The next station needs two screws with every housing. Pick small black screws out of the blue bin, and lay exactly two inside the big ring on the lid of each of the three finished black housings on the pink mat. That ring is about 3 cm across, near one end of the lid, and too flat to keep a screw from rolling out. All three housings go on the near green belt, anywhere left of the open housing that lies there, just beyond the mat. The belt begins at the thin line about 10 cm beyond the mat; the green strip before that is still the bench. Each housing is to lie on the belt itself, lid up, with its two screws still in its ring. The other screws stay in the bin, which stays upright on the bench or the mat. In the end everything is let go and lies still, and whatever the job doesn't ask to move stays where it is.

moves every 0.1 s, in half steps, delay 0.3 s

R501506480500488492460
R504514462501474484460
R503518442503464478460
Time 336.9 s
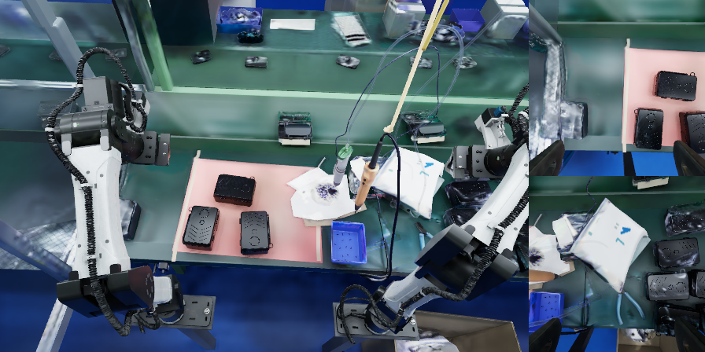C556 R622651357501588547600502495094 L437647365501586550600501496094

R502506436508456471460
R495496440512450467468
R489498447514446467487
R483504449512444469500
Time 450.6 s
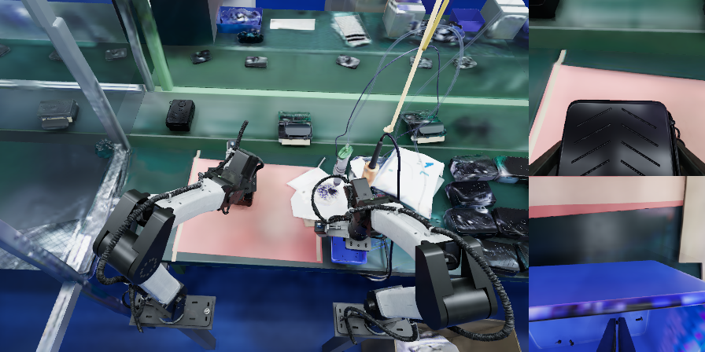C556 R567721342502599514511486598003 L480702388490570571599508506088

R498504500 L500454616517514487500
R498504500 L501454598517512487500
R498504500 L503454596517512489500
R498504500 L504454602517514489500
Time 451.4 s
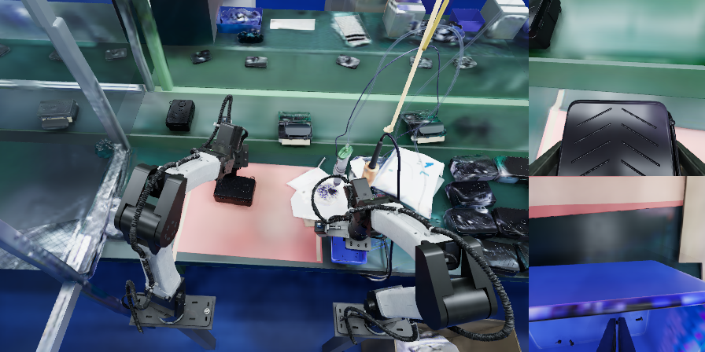C556 R567721342502599514511486598003 L474703410493571570600506503088

R498504500 L495452618519514489500
R498504500 L495454594518512491500
R498504500 L493458593518512491500
R498504500 L493460595516512491500
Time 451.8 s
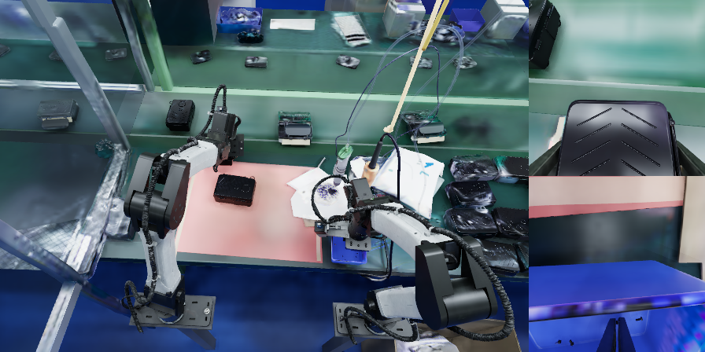C556 R567721342502599514511486598003 L471704422494571570600506502088

R498504500 L490462607516512491500
R498504500 L484466609516512491500
R498504500 L480466607514512493500
R498504500 L487466591514514493500
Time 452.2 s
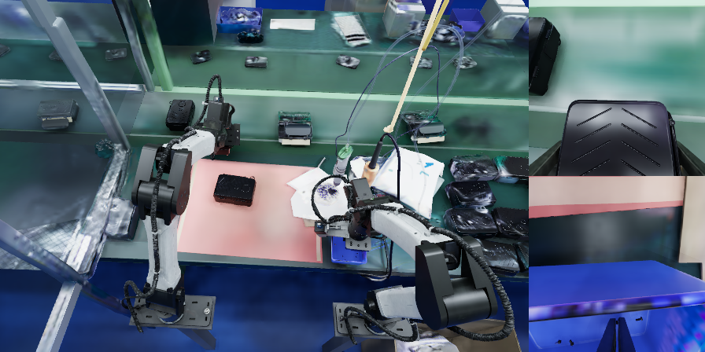C556 R567721342502599514511486598003 L467705433496570571600505501088

R498504500 L489466589514514493500
R498504500 L492468581514514493500
R498504500 L492468579514512493500
R498504500 L492470569514512493500
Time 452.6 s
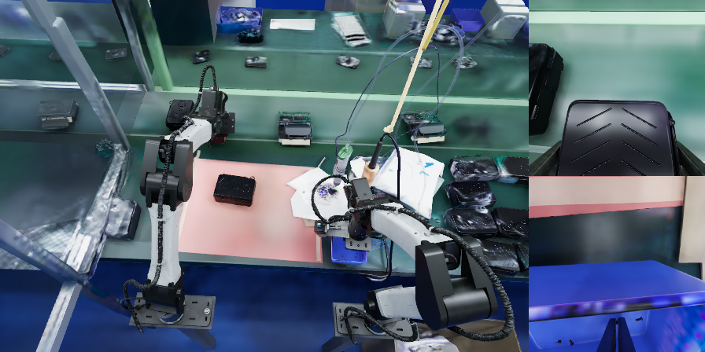C556 R567721342502599514511486598003 L463707446496569572600505501088

R498504500 L493470560512512493500
R498504500 L495466554514510493500
R498504500 L497464550514510493500
R498504500 L498462544514510493500
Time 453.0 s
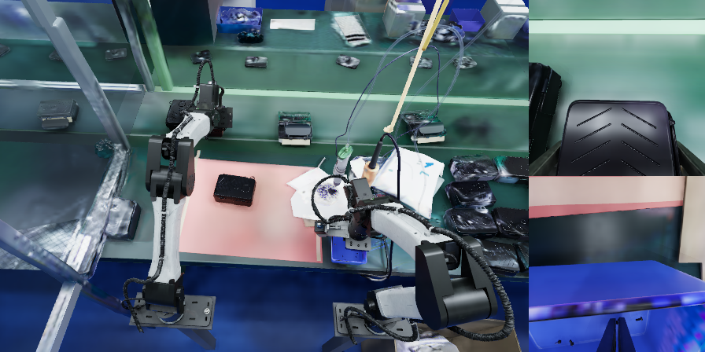C556 R567721342502599514511486598003 L460709455497569572600505500088

R498504500 L498462544516510493500
R498504500 L498460540516510493500
R498504500 L498460540516510493500
R498504500 L498460542516510493500
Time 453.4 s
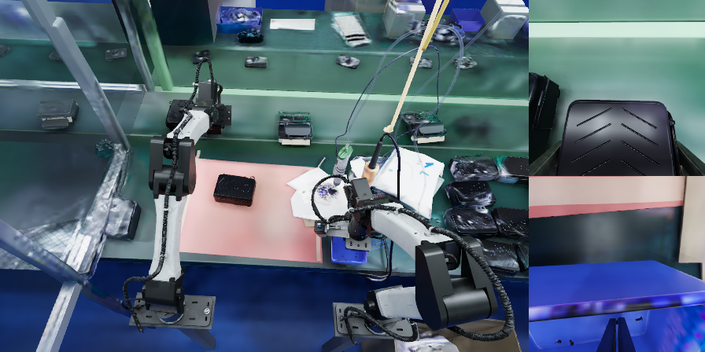C556 R567721342502599514511486598003 L459711459497570571600505499088

R498504500 L498458542516510493500
R498504500 L500458536516510493500
R498504500 L502456530516508493500
R498504500 L502456528516508493500
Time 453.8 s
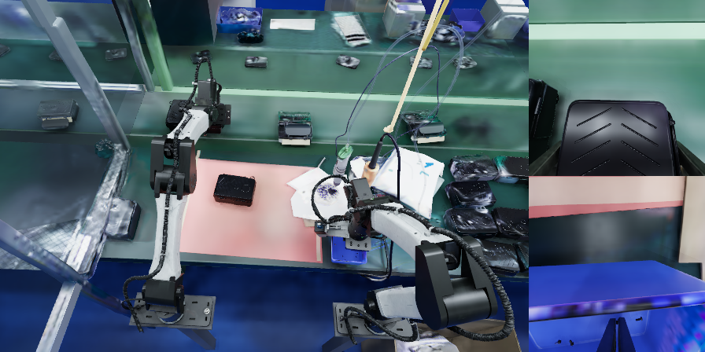C556 R567721342502599514511486598003 L459712461498570571600505498088

R498504500 L502454530516508493500
R498504500 L504454530516508493500
R498504500 L501458526514508493500
R498504500 L503472516510506495500
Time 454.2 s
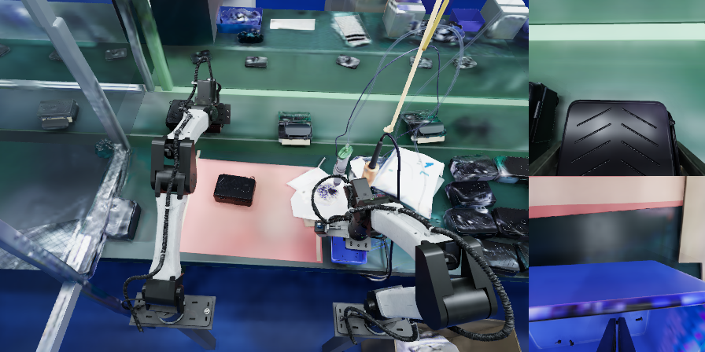C556 R567721342502599514511486598003 L459712461498570571600505498088

R498504500 L503486510508504498500
R498504500 L504490508506502500500
R498504500 L504492508
R498504500 L502494504
